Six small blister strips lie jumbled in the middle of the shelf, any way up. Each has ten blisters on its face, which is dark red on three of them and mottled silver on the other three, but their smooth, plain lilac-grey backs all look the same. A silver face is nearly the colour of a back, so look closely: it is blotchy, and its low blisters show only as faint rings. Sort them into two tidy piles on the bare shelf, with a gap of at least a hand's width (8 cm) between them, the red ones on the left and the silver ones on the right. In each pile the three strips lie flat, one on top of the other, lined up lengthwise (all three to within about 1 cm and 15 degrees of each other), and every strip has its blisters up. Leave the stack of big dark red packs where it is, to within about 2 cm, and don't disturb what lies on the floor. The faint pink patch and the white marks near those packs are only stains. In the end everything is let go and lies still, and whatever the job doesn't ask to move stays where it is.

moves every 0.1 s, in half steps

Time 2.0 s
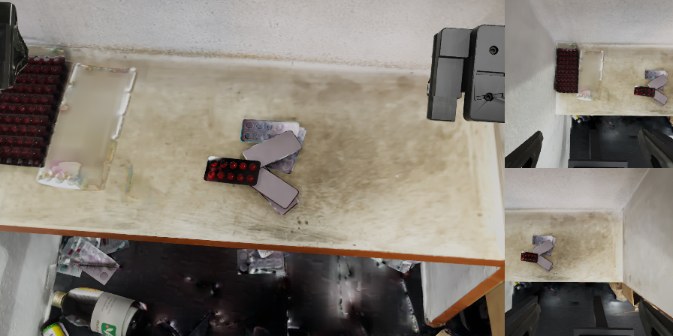C565 R550601314502588548600501494092 L439601324503587548600500493092

L520520503498516502460
L540542505498532504460
L557556506498546504480
L562554502500554504500
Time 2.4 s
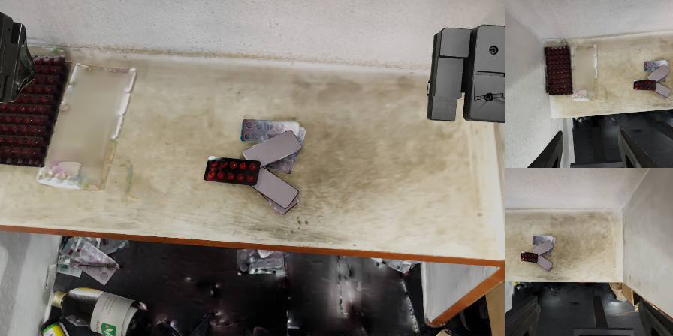C565 R550601314502588548600501494092 L444610325508590544598501480051

L566548499502558504500
L570548499504560504500
L570548499504560504500
L570550497504560502500
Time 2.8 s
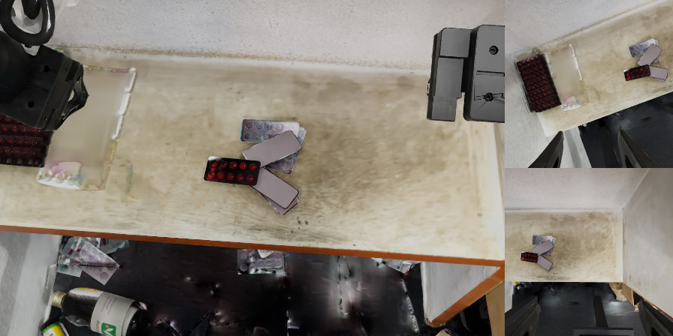C565 R550601314502588548600501494092 L454620326517591539589503454051

L568550499502560502500
L568552499502560502500
L568556501500562502500
L568564501498562502500
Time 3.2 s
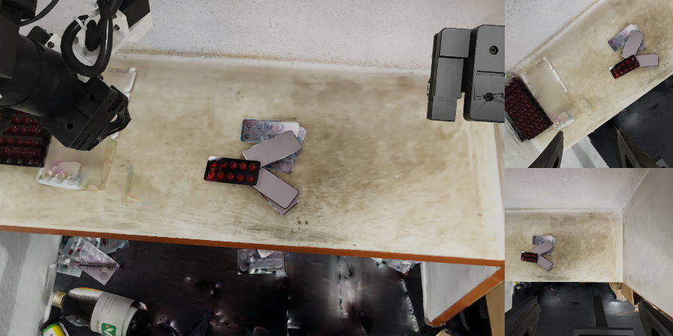C565 R550601314502588548600501494092 L463629326525591533572505431051

L568566501498562500500
L566564499498560500500
L566564499498560500500
L566564499498562500500
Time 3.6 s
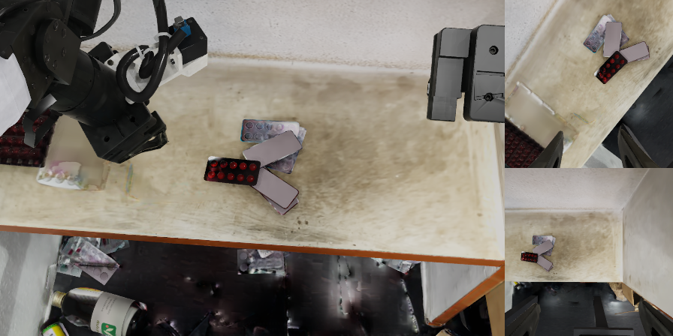C565 R550601314502588548600501494092 L472640327530593523550505413051

L566564497496562500500
L564566498496562500500
L564566498498560498500
L562566498498560498500
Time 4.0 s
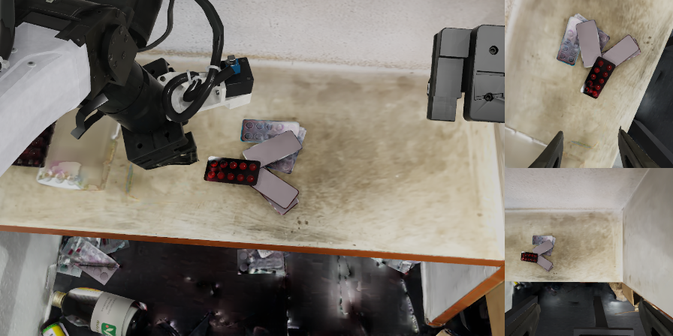C565 R550601314502588548600501494092 L480652328532594510523503403051

L544542495500544496500
L540538495500542496500
L540534499502540496500
L542540499500540496500
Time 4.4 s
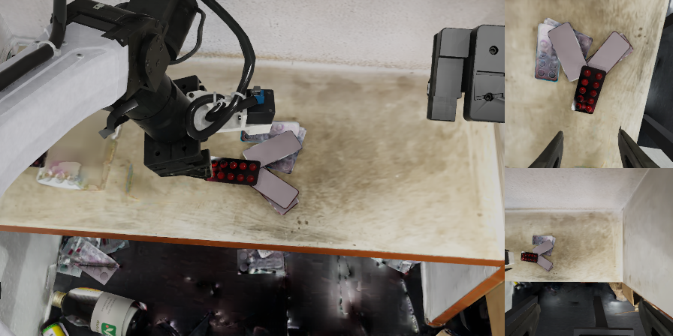C565 R550601314502588548600501494092 L484659327532595503506501400051

L534524502500530494500
L528514506503526492500
L529508510503524492500
L529510510503524492500
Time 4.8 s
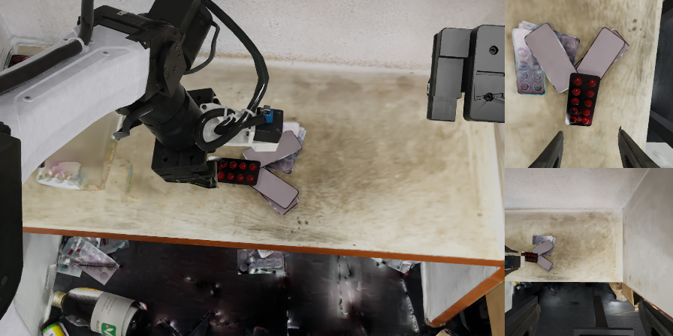C565 R550601314502588548600501494092 L486665326530595496493498400051

L529508510503522492500
L529504510505520492500
L529502512505520492500
L529502512503518492500
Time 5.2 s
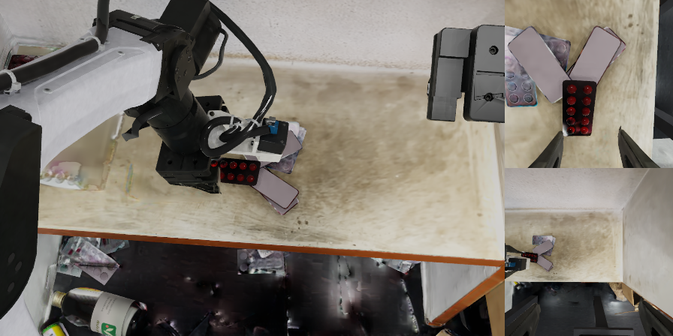C565 R550601314502588548600501494092 L487668326529595494486498401051

L527504514503518492500
L525498512503514490500
L523492512505510490500
L521488513505508490500
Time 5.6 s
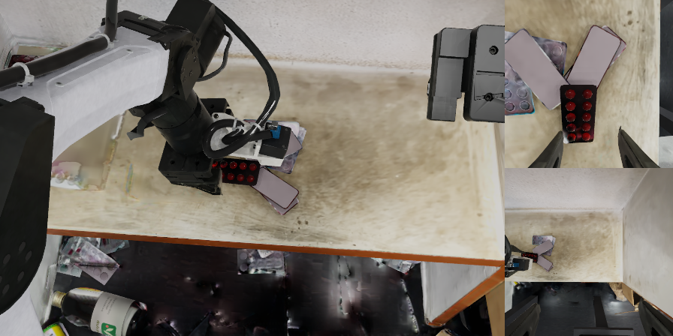C565 R550601314502588548600501494092 L488670326529595492482497402051

L521488511503508490500
L521488511503506490500
L521488511503506490500
L517490507503504492500
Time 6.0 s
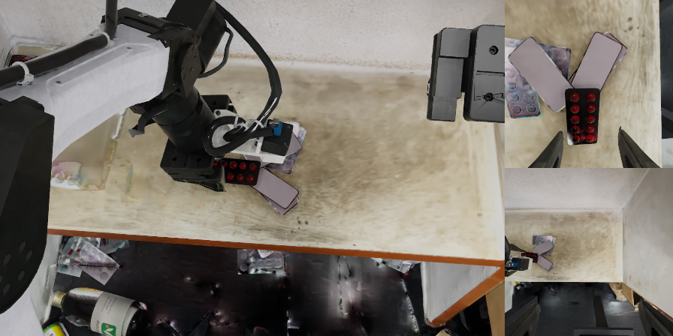C565 R550601314502588548600501494092 L489669327531595493481499402051

L512494505502504496500
L506498502
hold
hold
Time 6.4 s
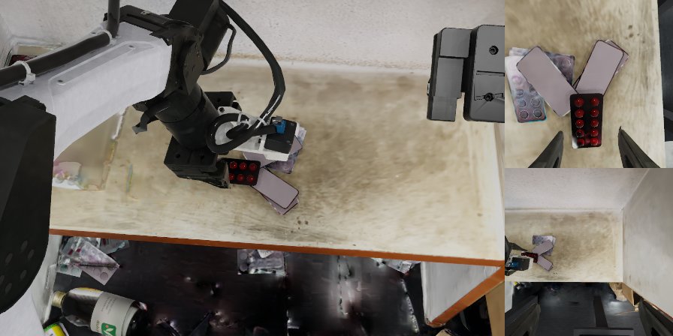C565 R550601314502588548600501494092 L491668328533594493479500402051

hold
L496508502
L494514506
L494514506
L495514508502500500500
L495514508
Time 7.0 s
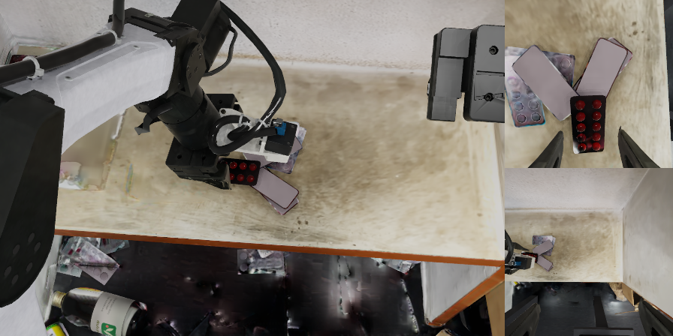C565 R550601314502588548600501494092 L491670329533594493478501402051

L494514504
L492520501
L490522499
L488522497500498500500
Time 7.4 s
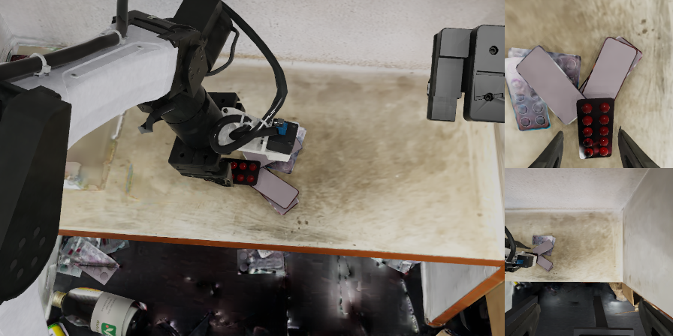C565 R550601314502588548600501494092 L492672330534594495477503403051

L487520493
L485518487496496502500
L483516487494496504500
L483514487494496504500
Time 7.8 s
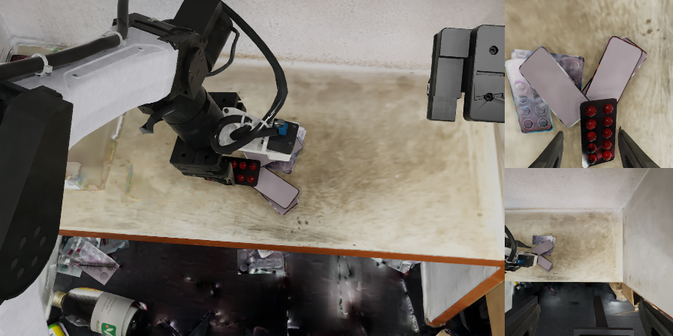C565 R550601314502588548600501494092 L492672331535594496477504403051

L483514487494496504500
L483514487494496504500
L483514489494496504500
L487510493
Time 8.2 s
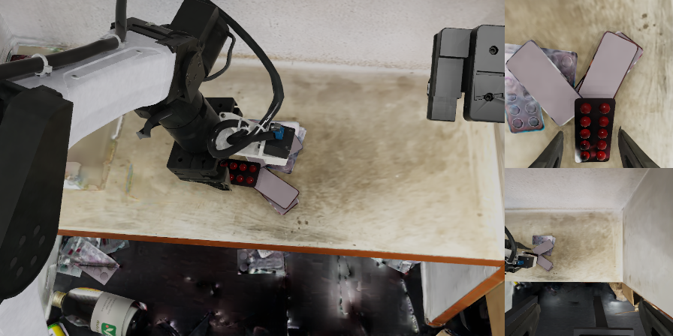C565 R550601314502588548600501494092 L491674329534594494478502403051

L492504499
L496502500
L496502498
hold
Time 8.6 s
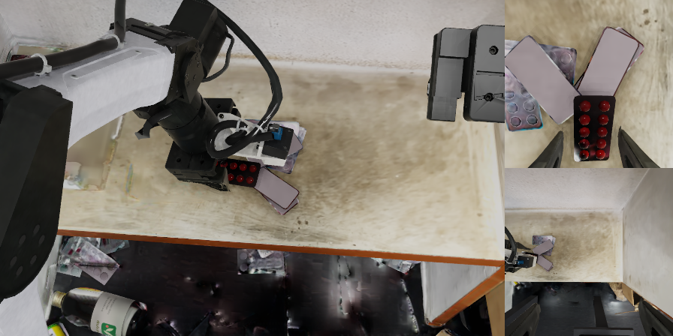C565 R550601314502588548600501494092 L490674329533594494478502402051

hold
hold
hold
L500500500500500500460
L500500500500500498460
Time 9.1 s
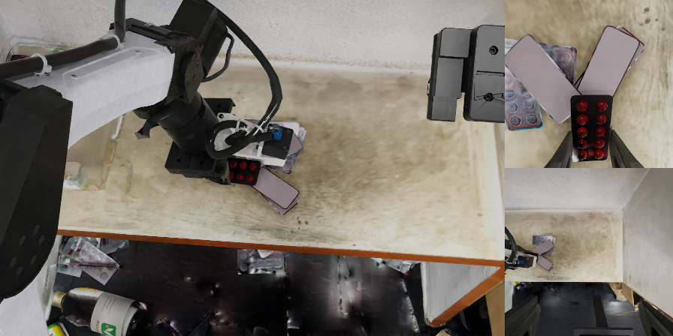C565 R550601314502588548600501494092 L490674329533594494478502402033

L500500500500500498468
L502500500500500500468
L502500500500500500468
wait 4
L502482500
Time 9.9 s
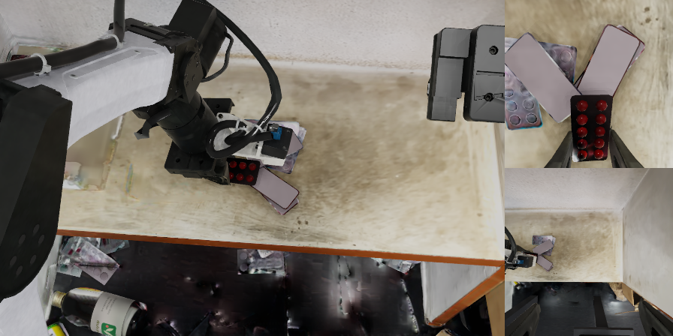C565 R550601314502588548600501494092 L490674329533594494478501402033

L502464498
L498438506
L499412520510502495490
L498410534516484495490
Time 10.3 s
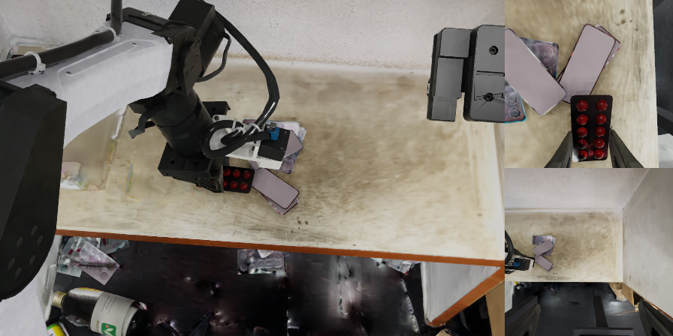C565 R550601314502588548600501494092 L488670326530594487480493402033

L495422538518468495490
L488438533512456497490
L480452527506448500490
L475460522504446500490
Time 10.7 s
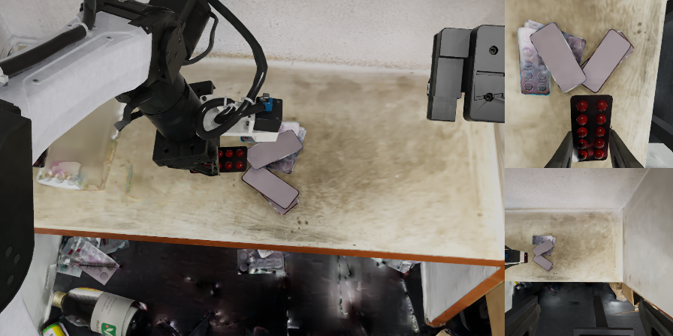C565 R550601314502588548600501494092 L486664329532595495500495400033

L473466518502444500490
L473472516502444502490
L473474516502442502490
L471476516502442502490
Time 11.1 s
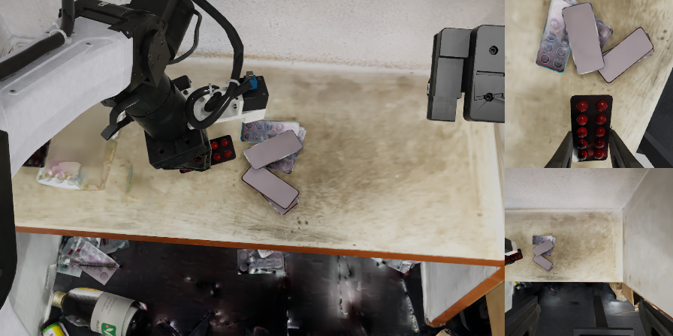C565 R550601314502588548600501494092 L482664329530595501527492404033

L469476516502442502490
L469478518502442502490
L469478516502442502490
L469480516502442502490
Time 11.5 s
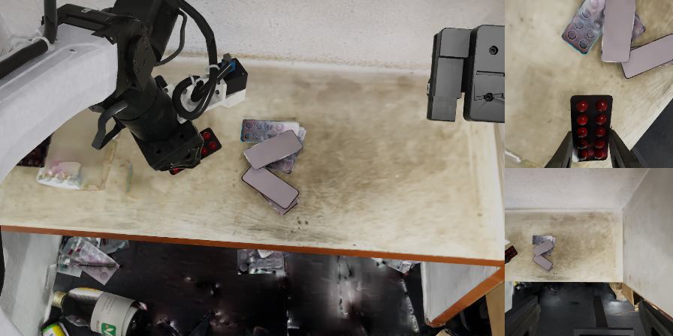C565 R550601314502588548600501494092 L478664330527596505553490416033

L469480516504442504490
L469482518504442504490
L469484516504442504490
L469486516502442504490
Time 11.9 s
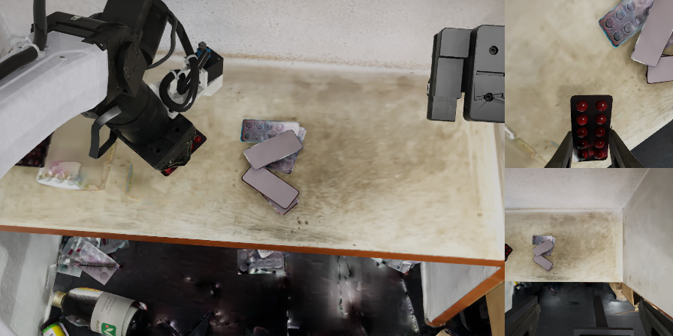C565 R550601314502588548600501494092 L474665331522597509575489434033

L469486516502442504490
L469490518504442504490
L469492516504440504490
L473496514502440504490
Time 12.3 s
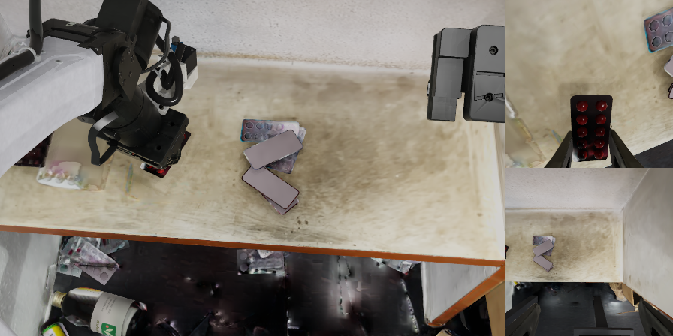C565 R550601314502588548600501494092 L471667332517598511590489458033

L475498516504440504490
L479502515504440504490
L481508511500440506490
L487510511502458506490
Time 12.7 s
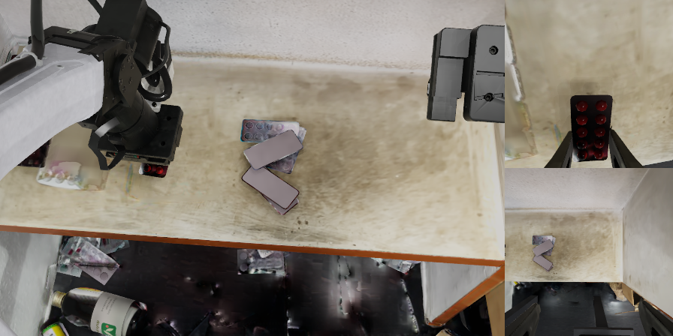C565 R550601314502588548600501494092 L469669333512598514598490485033

L491514511504474504490
L492516507502488504490
L496516504502494504490
L498516506
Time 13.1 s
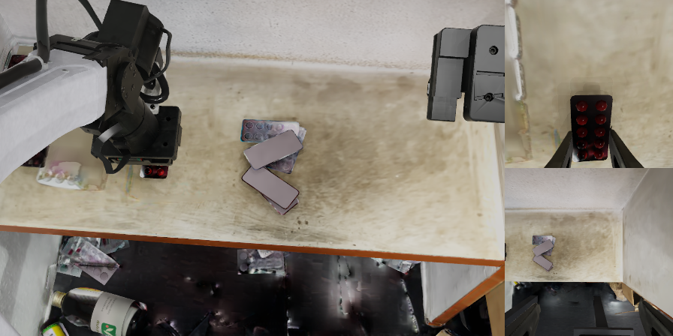C565 R550601314502588548600501494092 L468672334511598515599490493033

L496516506
L496510504
L496504506
L499498508
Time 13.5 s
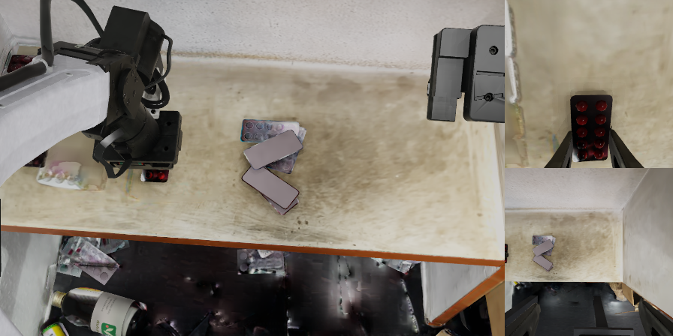C565 R550601314502588548600501494092 L468674333511598515599490494033

L499498508
L499496508
L499496508
L498496506
L498498504
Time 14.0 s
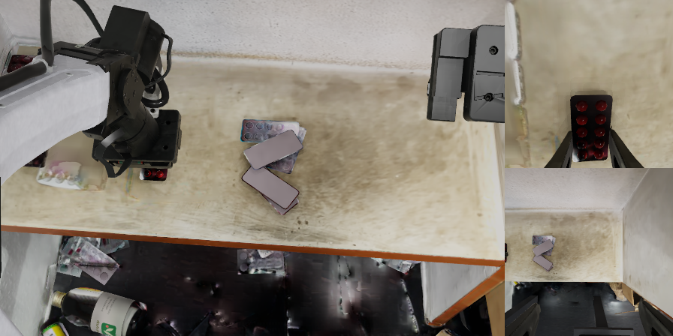C565 R550601314502588548600501494092 L467674334509598516599492494033

L500498504
hold
hold
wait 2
L502498500500500500518
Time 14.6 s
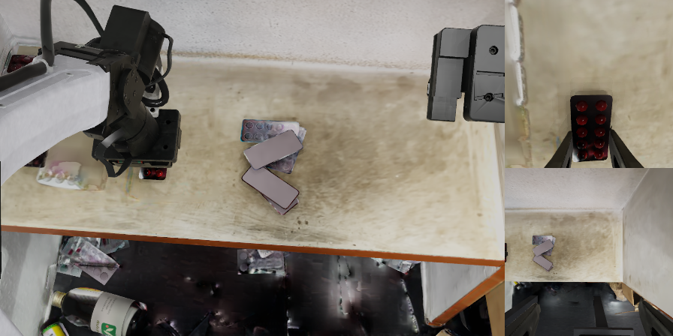C565 R550601314502588548600501494092 L467674334509598516600492494034

L502498502500500500518
L500498502500500500516
hold
hold
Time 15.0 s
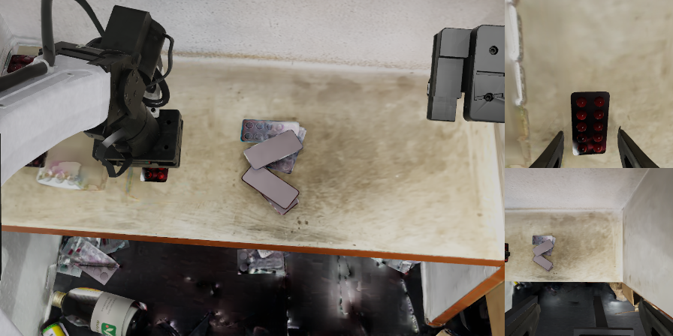C565 R550601314502588548600501494092 L467674334509598516600492494050

hold
L500478502
L500458502
L515442509506516500500
L531430520516530497500
